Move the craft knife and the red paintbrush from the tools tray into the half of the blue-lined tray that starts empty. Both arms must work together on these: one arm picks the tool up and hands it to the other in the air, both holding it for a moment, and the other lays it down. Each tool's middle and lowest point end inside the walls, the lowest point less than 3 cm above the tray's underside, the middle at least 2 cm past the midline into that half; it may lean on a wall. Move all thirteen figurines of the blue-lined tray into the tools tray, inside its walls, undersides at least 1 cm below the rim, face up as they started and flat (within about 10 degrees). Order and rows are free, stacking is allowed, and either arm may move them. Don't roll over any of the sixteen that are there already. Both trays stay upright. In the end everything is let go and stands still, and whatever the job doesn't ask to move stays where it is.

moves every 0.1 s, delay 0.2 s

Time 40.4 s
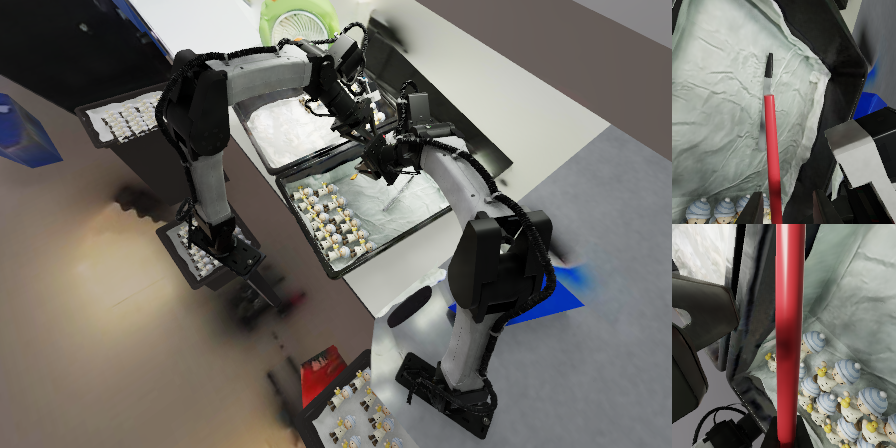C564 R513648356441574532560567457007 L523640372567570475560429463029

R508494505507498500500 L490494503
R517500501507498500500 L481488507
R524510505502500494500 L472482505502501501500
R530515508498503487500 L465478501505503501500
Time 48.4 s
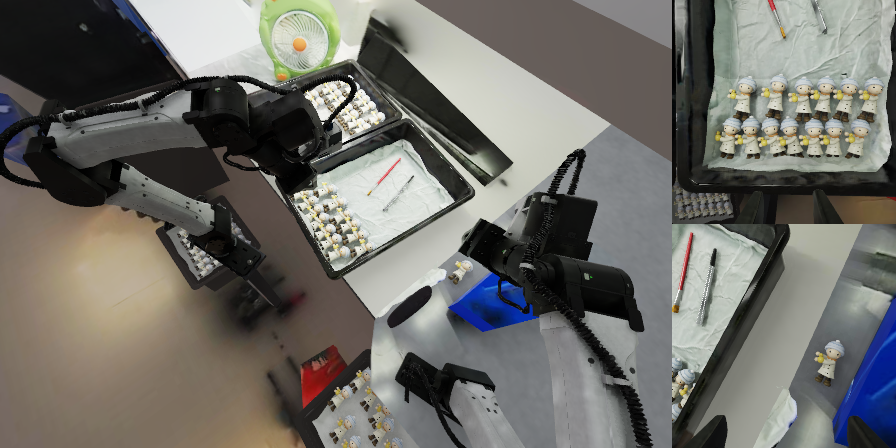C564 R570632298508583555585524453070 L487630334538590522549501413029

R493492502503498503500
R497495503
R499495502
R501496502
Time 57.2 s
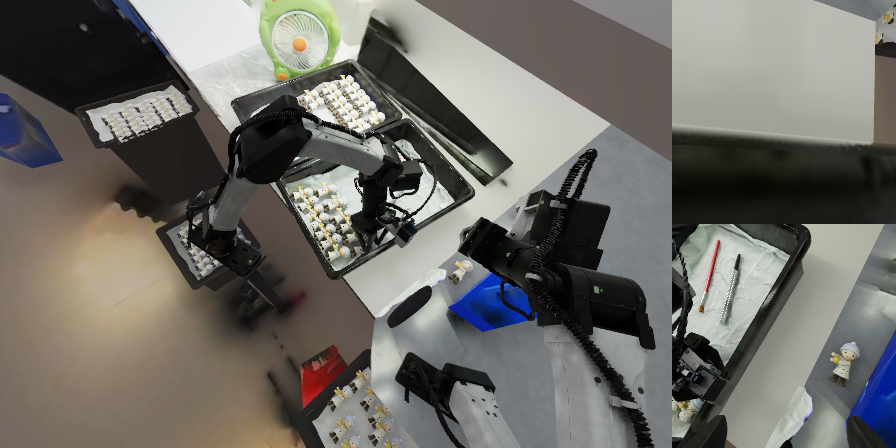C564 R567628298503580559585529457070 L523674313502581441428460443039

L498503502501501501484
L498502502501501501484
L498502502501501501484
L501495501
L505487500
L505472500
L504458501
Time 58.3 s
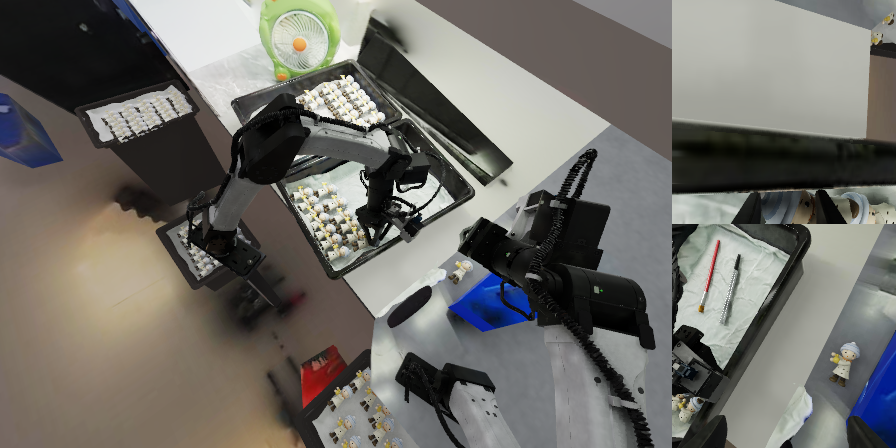C564 R567628298503580559585529457070 L525668315500583444429460442032

L477434517497496496490
L477443515498497492490
L475451513499497490490
L472452517500497487490
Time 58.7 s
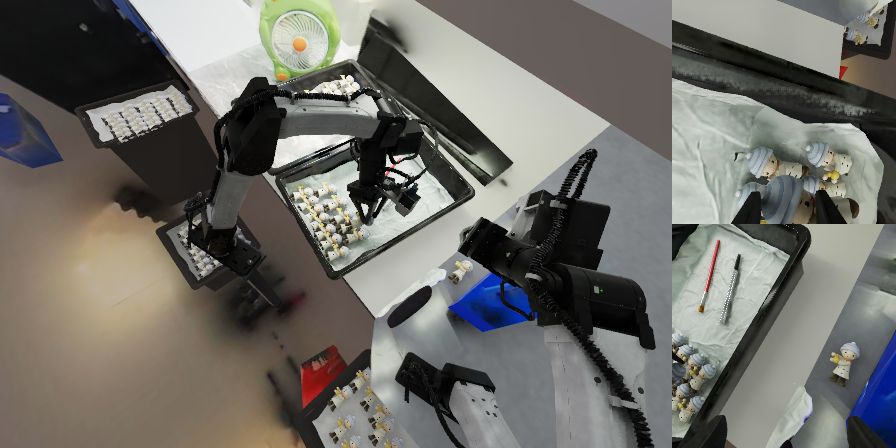C564 R567628298503580559585529457070 L520654324503583444433460437032

L469453522501496485490
L469457524501496485490
L469461523502497485490
L469466523502498485490
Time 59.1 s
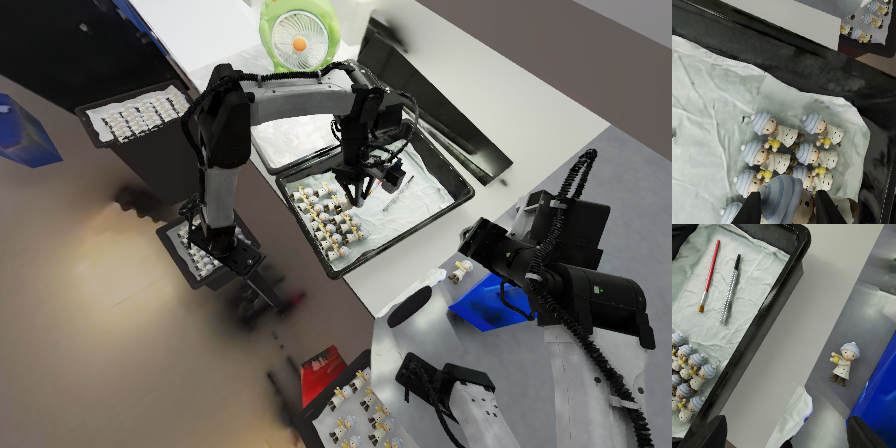C564 R567628298503580559585529457070 L512646332513584447433468433032

L469468523502498485490
L468471523502499485490
L469474522502499485490
L469478521502499488490
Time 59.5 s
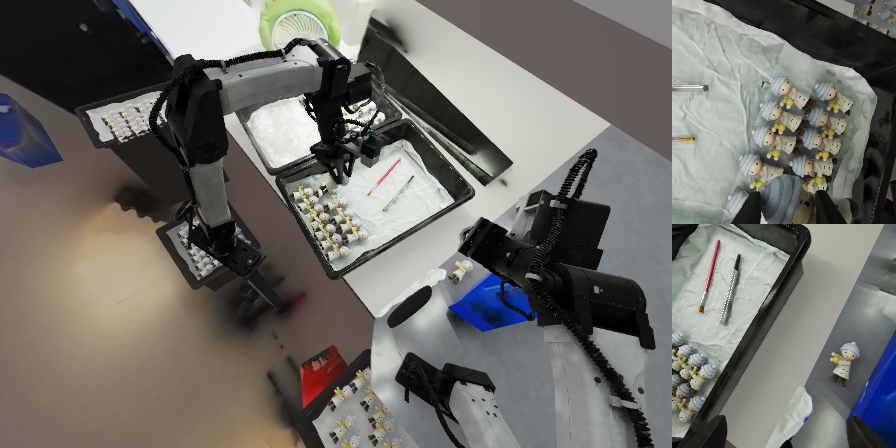C564 R567628298503580559585529457070 L503641344525584452434478428032

L470480520502498490490
L471482520502498492490
L470484520503498494490
L470487520503498496490
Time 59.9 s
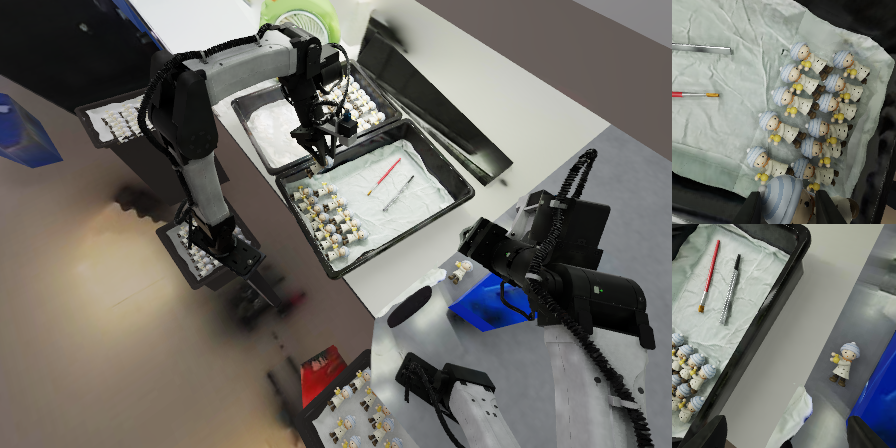C564 R567628298503580559585529457070 L494640356532584457437485424032

L470490521503498497490
L471494522503497497490
L473497524503497498490
L474501524503497498490
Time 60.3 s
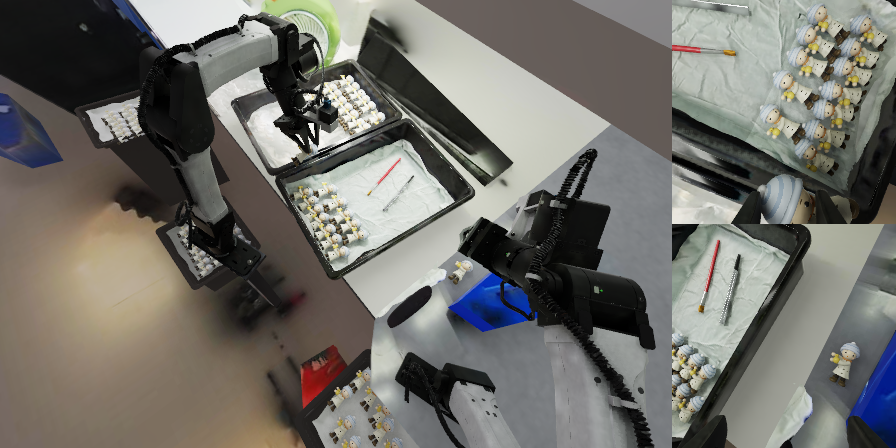C564 R567628298503580559585529457070 L484640366535586463441489420031

L475504525503497499490
L477505527505496498490
L478507529507495498490
L482513527500496501490
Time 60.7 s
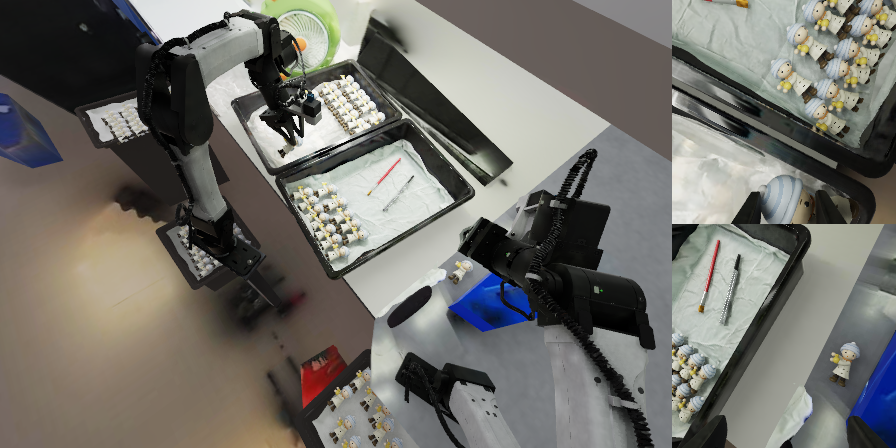C564 R567628298503580559585529457070 L474644375535588467447489416031

L484519523492498504490
L494524511484500506490
L500520498481500507490
L503504489485500504490
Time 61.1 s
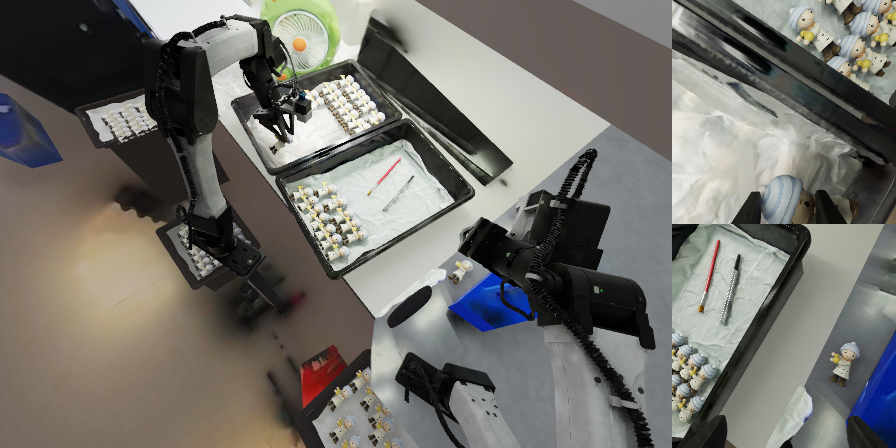C564 R567628298503580559585529457070 L468653385531589466451484414031

L503498486487499503490
L506496486489499502490
L506498486489499502490
L506499487490498502490
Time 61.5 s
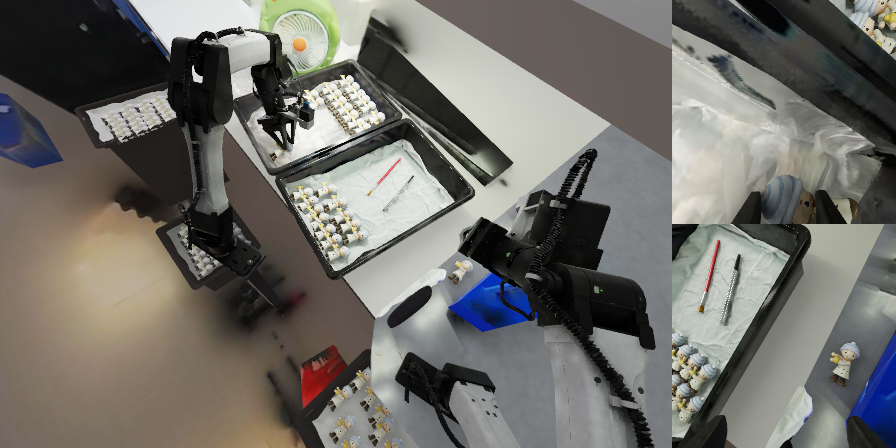C564 R567628298503580559585529457070 L467662385524585454452469418031

L505494490492498501490
L505492491494497500490
L505492491495497499490
L506494490495497499490
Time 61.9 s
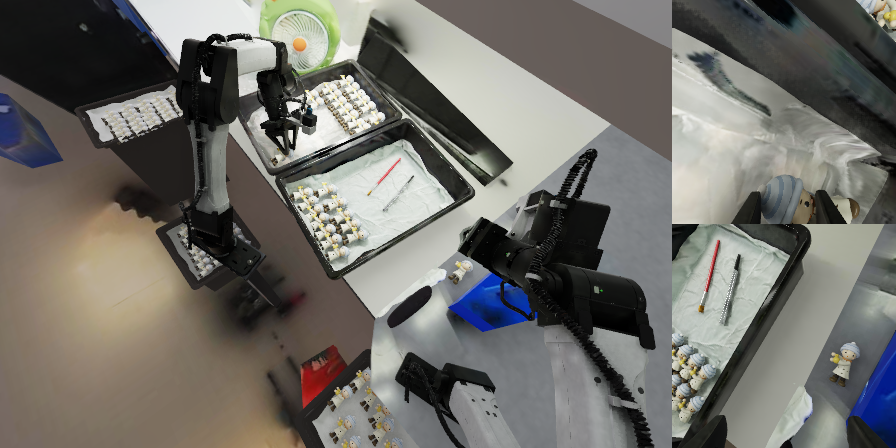C564 R567628298503580559585529457070 L467666384521583449452463420031

L506496490495498499490
L506499490496498499490
L506499491496497498490
L506497492497497498490
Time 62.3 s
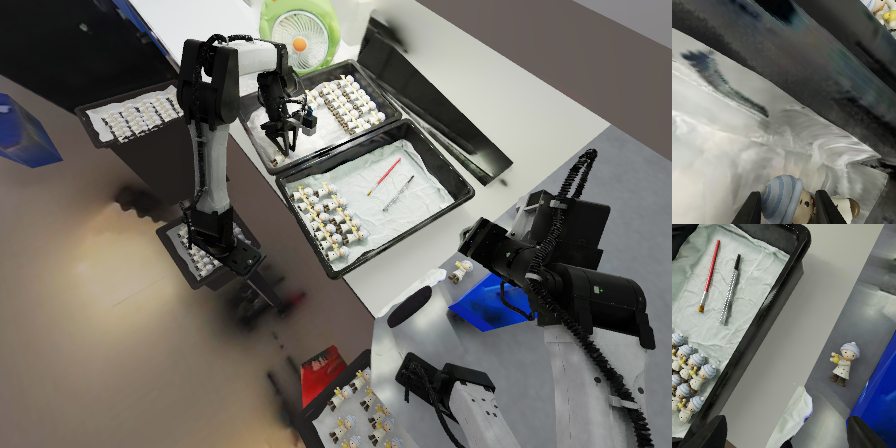C564 R567628298503580559585529457070 L467667383521583448453462421031

L506494494497497498490
L506492495498497498490
L506492495497497498490
L506492495497497498490
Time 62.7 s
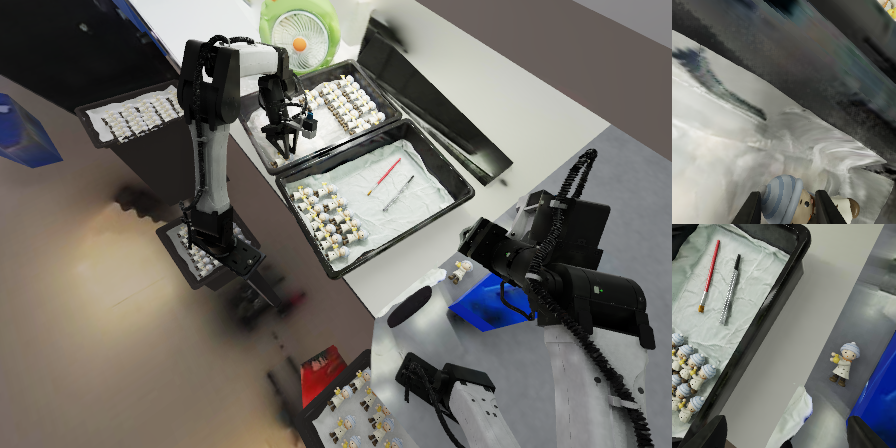C564 R567628298503580559585529457070 L467668382521582447453461421031

L506492495497498498490
L506492495497498498490
L505492495498498498490
L504492496498498498490
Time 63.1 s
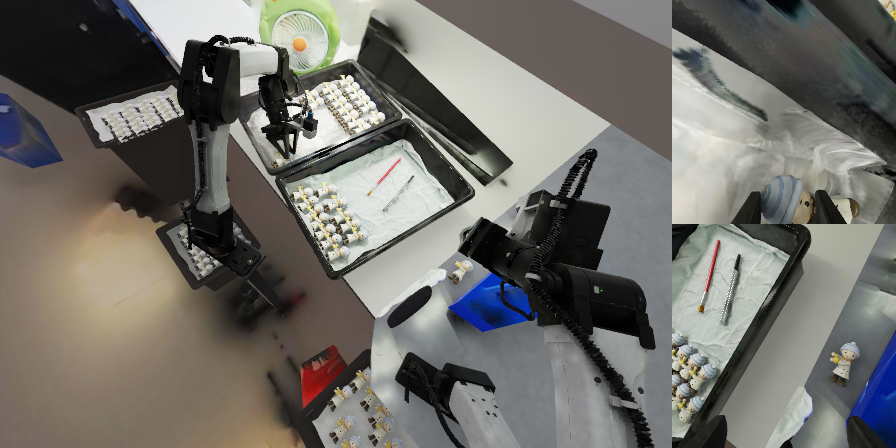C564 R567628298503580559585529457070 L467668382521582447454461421031

L502493497
L501494498
L500495499
L500496500
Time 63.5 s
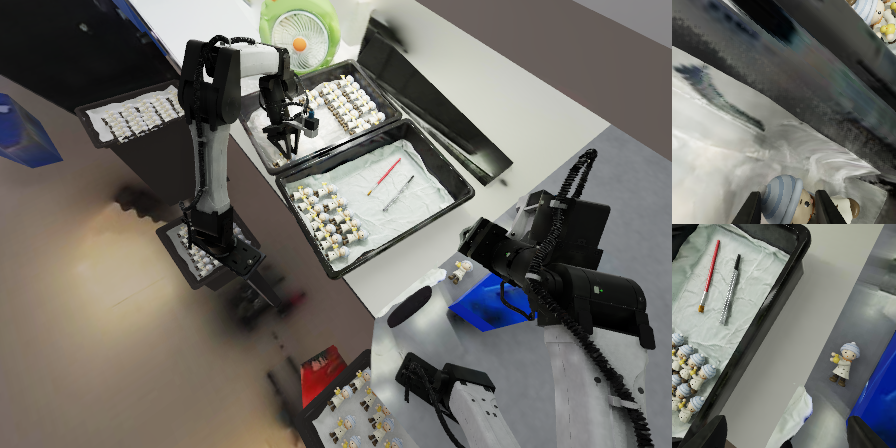C564 R567628298503580559585529457070 L468667381523581445454459421031

L499497501
L500497501
L500497501
L499498501
L499499501
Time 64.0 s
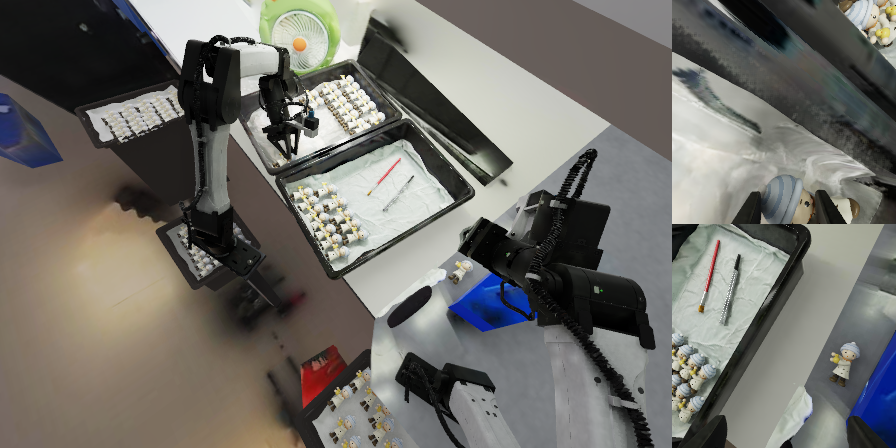C564 R567628298503580559585529457070 L468667381523580445454459421031

hold
hold
hold
L499504501
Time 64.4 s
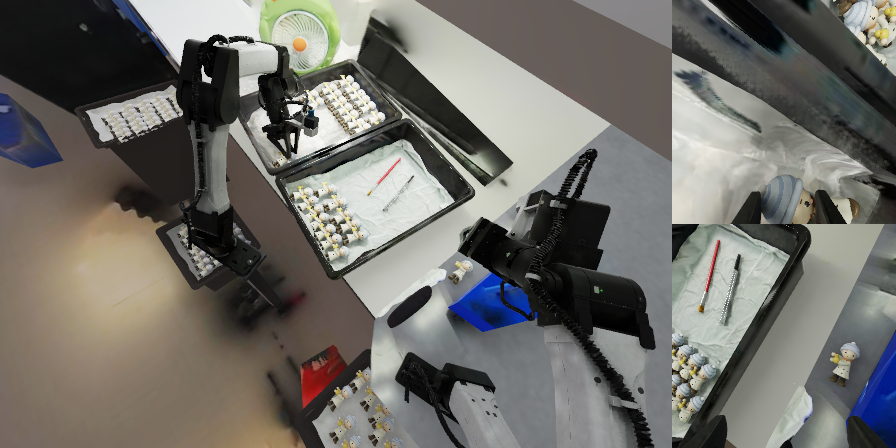C564 R567628298503580559585529457070 L468666381523581446454460421031

L499508501
L499510501
L499512501
L500511502
L500510504
L501510504501501500514
L501509504501501500507
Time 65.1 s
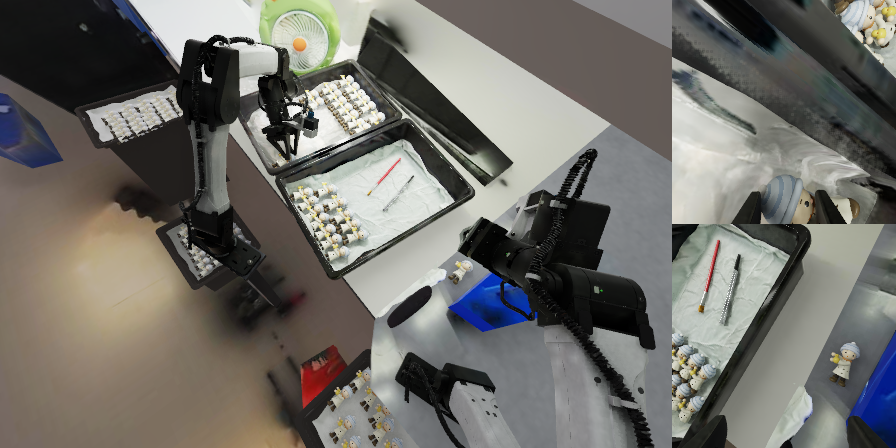C564 R567628298503580559585529457070 L468667380523580445454459421031

L501509504
L501509504
L501509504
L500509503
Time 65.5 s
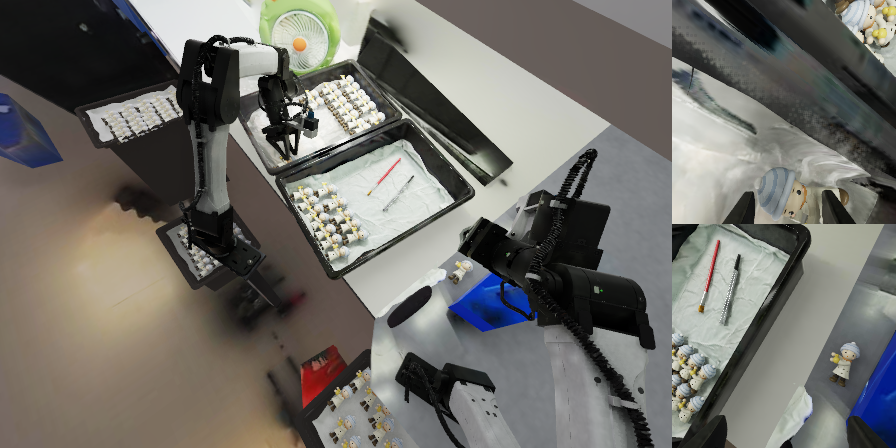C564 R567628298503580559585529457070 L468667380523580445454459421039

L500508502
L498495504
L497482506
L501467508506500497505
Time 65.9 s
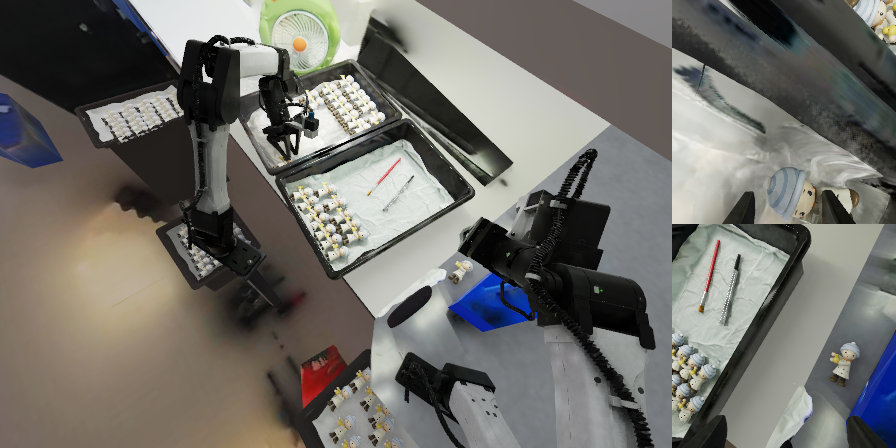C564 R567628298503580559585529457070 L468668381524581446454460421038

L504456505511500495505
L509451497515500492500
L514443496520500489500
L521450485519500490500
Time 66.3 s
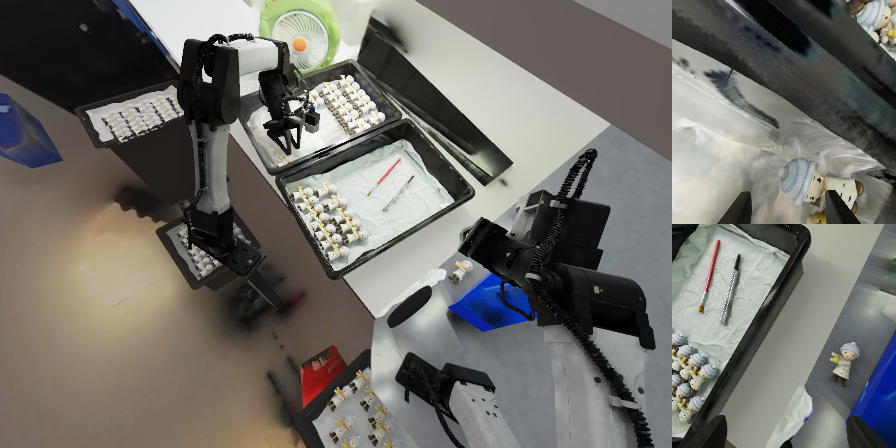C564 R567628298503580559585529457070 L470664384525583451453466418042

L527462478515499492500
L530477471508498497500
L531485470503497500500
L530489468501495502500
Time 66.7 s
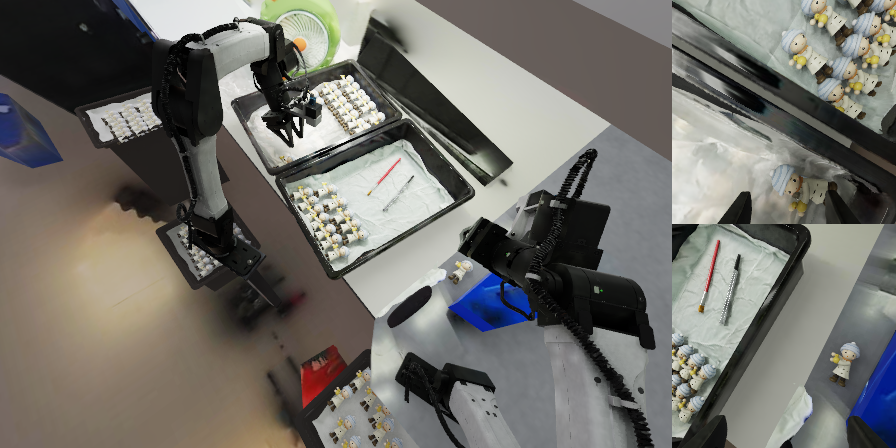C564 R567628298503580559585529457070 L475651378530589464449483416042

L527491467501495503500
L526491466501494503500
L525491467501494503500
L526493468502494503500
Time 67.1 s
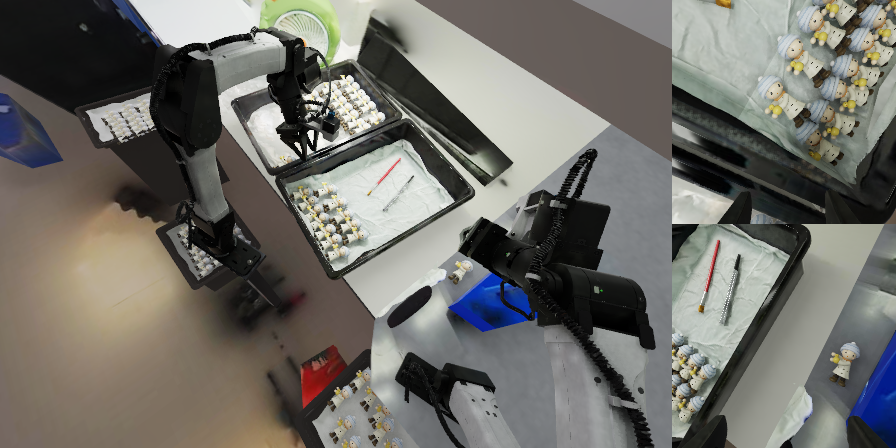C564 R567628298503580559585529457070 L484650366525589462449479417042

L526495468503494502500
L528498470505494500500
L529500473507494498500
L531503477509494497500
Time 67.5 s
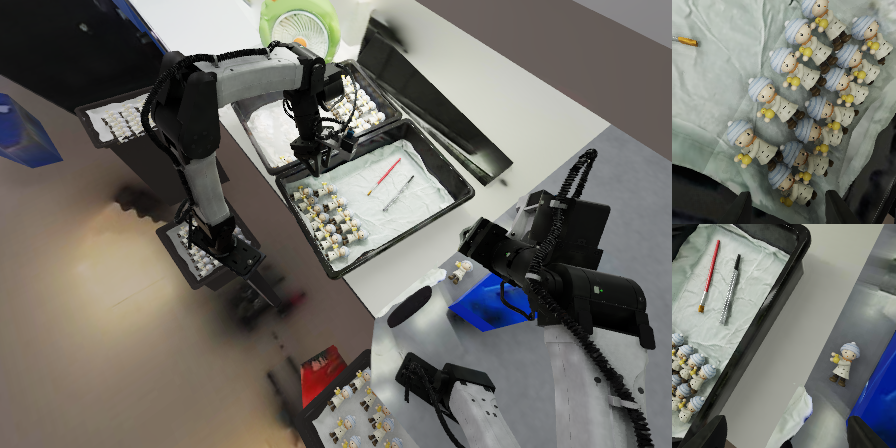C564 R567628298503580559585529457070 L492651354519590460451474417042

L533505479510494496500
L533506480510494496500
L534506480510494495500
L534505480510494494500
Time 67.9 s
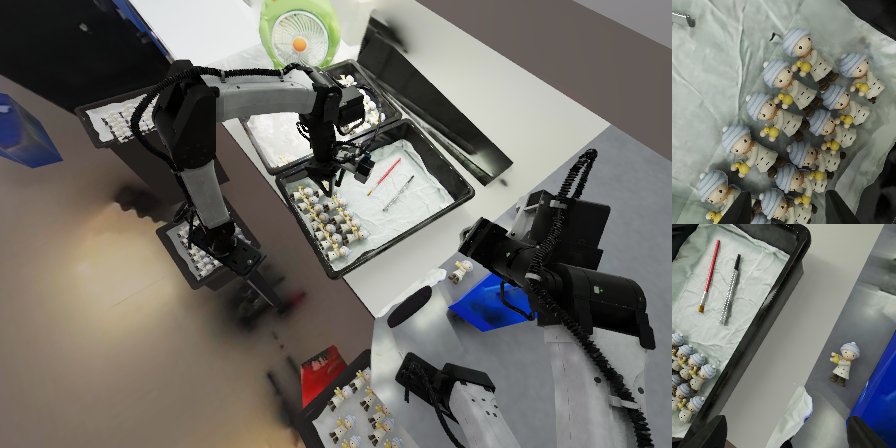C564 R567628298503580559585529457070 L500655342517591462451475416042

L534505481510494494500
L527501491509494494500
L526500494508494494500
L524502495507495494500
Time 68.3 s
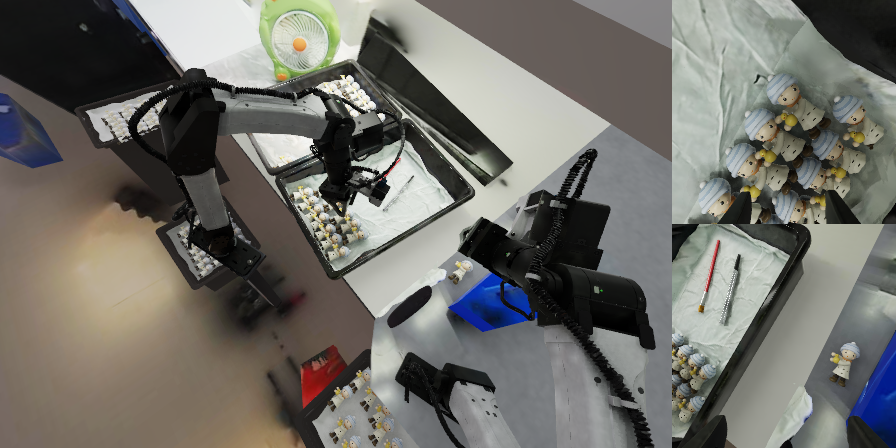C564 R567628298503580559585529457070 L508659331517593467452478415042

L523504493507495495500
L520505493506497496500
L517507498505496497500
L515508502505496497500
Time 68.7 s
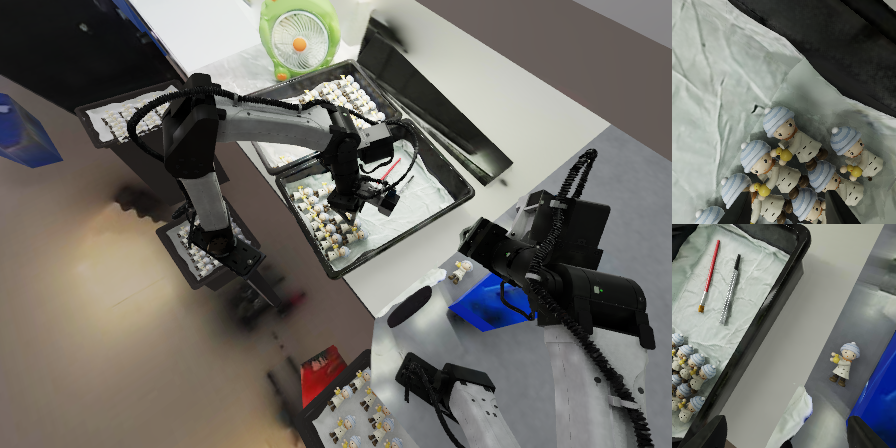C564 R567628298503580559585529457070 L513660326519594470453483414042

L514508503505497496500
L513508502504498496500
L513507502504498496500
L513507502504498496500
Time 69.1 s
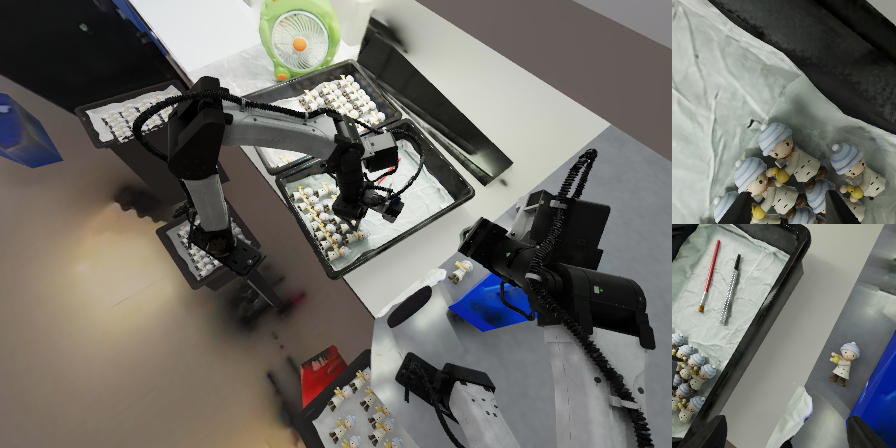C564 R567628298503580559585529457070 L514663324519594472454483413042

L513506502504498496500
L512504503504498496500
L511502504504498496500
L510501505504498496500
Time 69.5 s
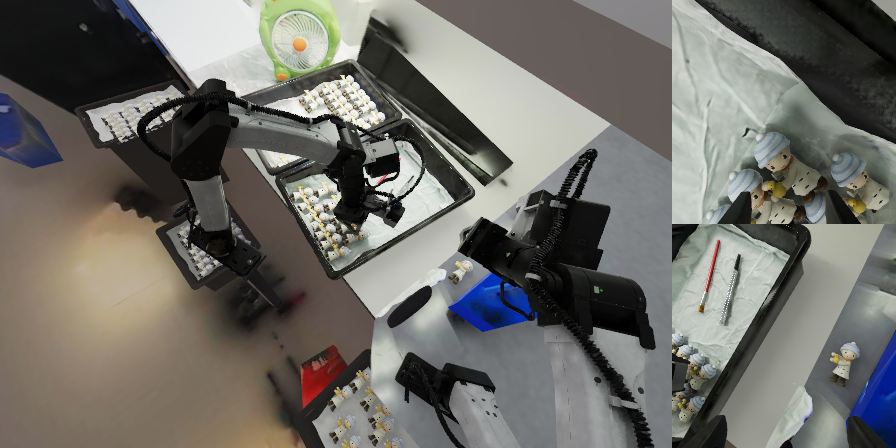C564 R567628298503580559585529457070 L515665323519594472454483413042

L509500505504498496500
L508500506504498496500
L508500506504499497500
L507499505503499497500
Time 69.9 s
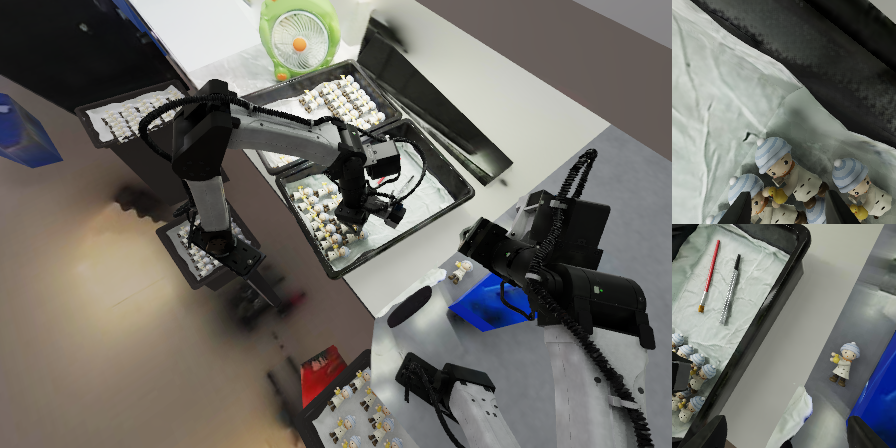C564 R567628298503580559585529457070 L516666323519594473455484412042

L506498503502499497500
L504498502
L502498501
hold
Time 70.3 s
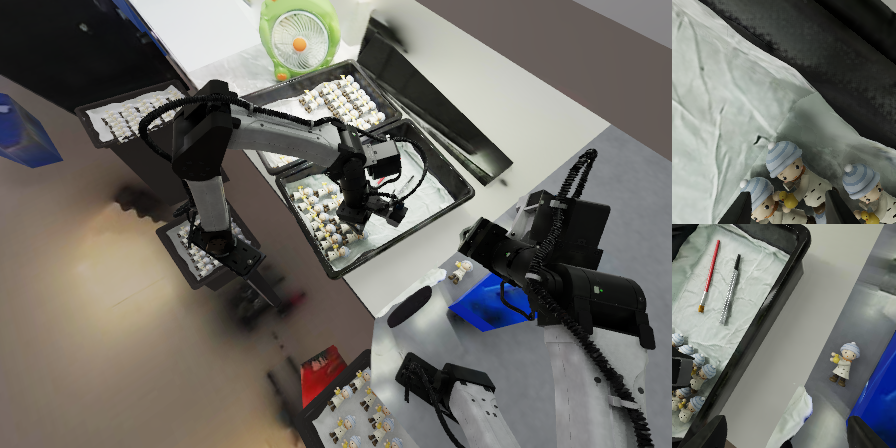C564 R567628298503580559585529457070 L518666324522594475455487412042

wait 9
L502503498
L505509497
L506515496
L508518496
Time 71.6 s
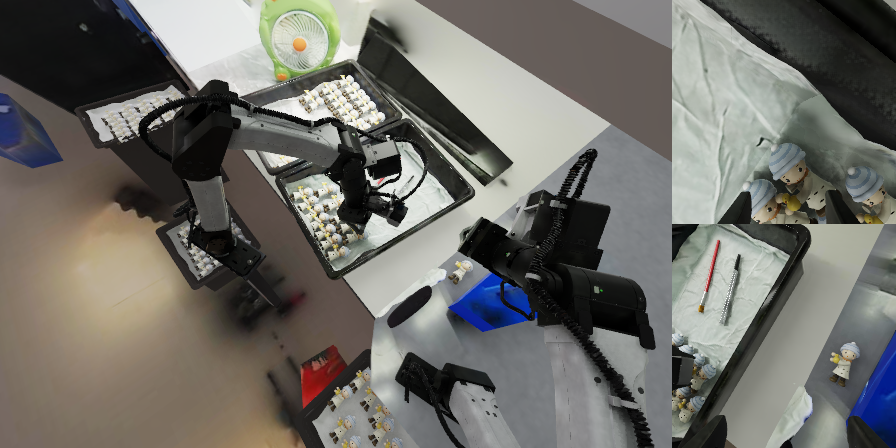C564 R567628298503580559585529457070 L518666324522594476455488411042

L507518497
L506519498
L505520498
L504520498
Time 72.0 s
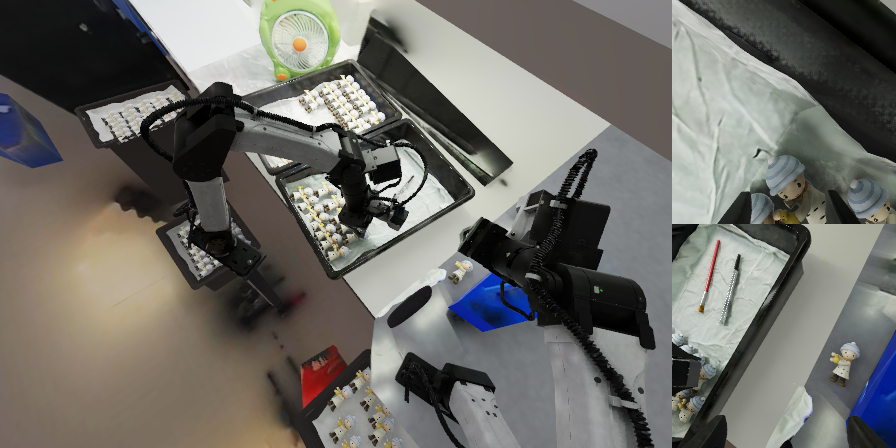C564 R567628298503580559585529457070 L519669323524594476455489411043

L505520498
L504516498
L501515500
L498515501
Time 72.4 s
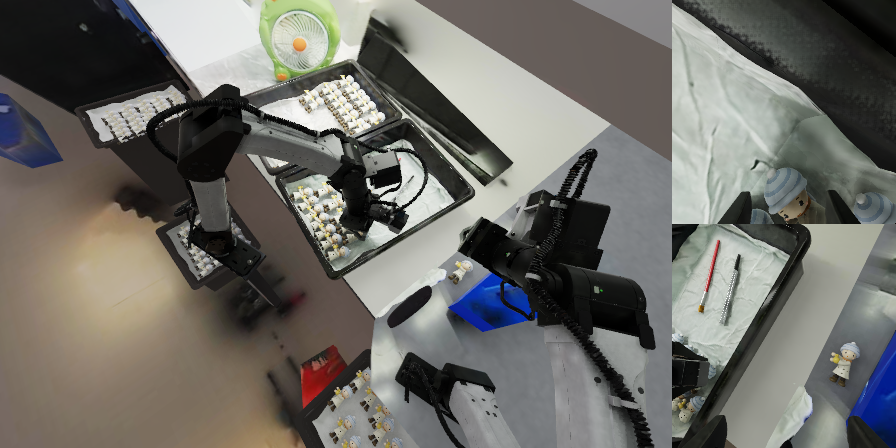C564 R567628298503580559585529457070 L520672322524594476455489411043

L497514502
L499512502
L501509502
L501508502
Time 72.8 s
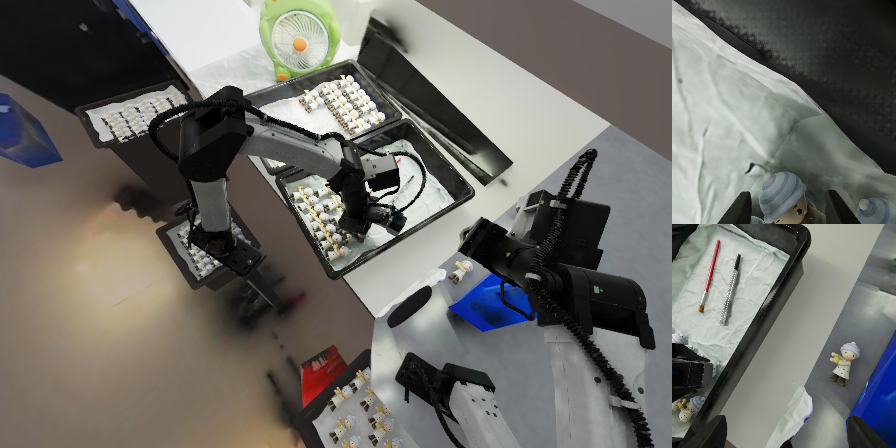C564 R567628298503580559585529457070 L519674322523594475455488411043

L501508502
L501508502
L501508502
L500506502
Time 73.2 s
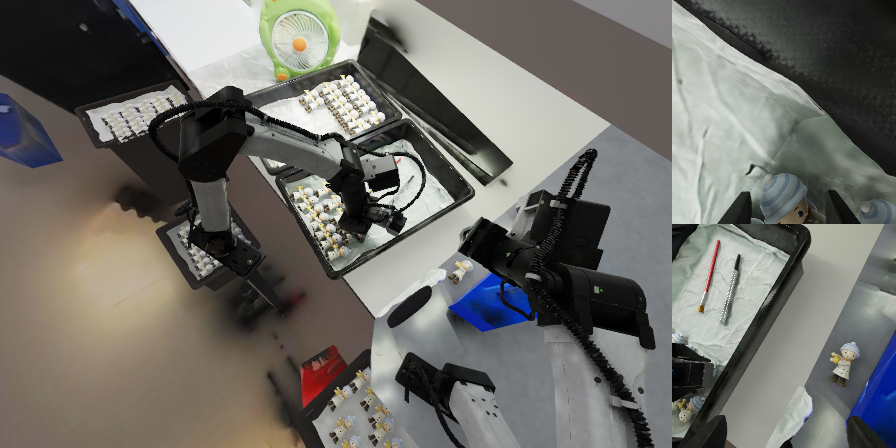C564 R567628298503580559585529457070 L519674322524594476455488411043

L500503501
hold
L500500500500501500472
L500500501500501500472
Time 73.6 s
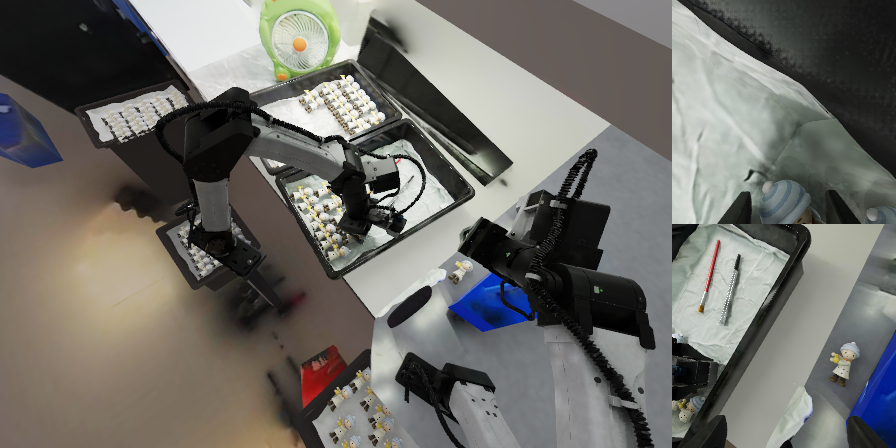C564 R567628298503580559585529457070 L519676322523594475455488412043

L500500501500501501484
L500500500500501501487
L500500500500501501487
L500500501501501500487
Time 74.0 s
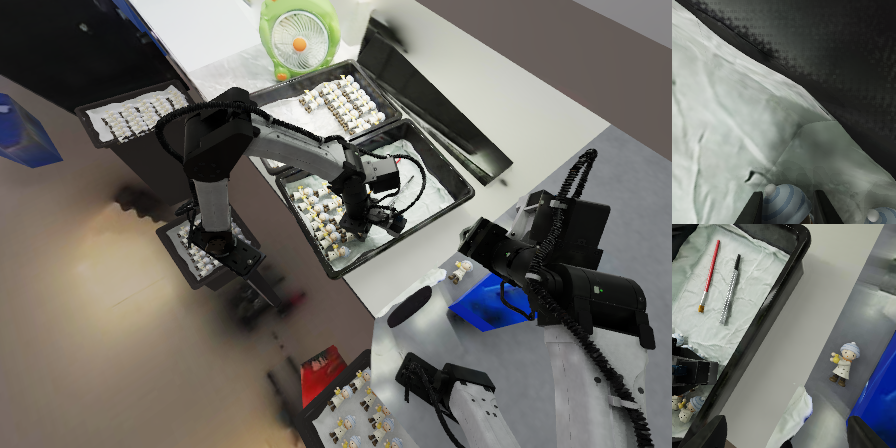C564 R567628298503580559585529457070 L519676322523594475455488412029

L507495499
L513490498
L513477499
L507464499
L502449505
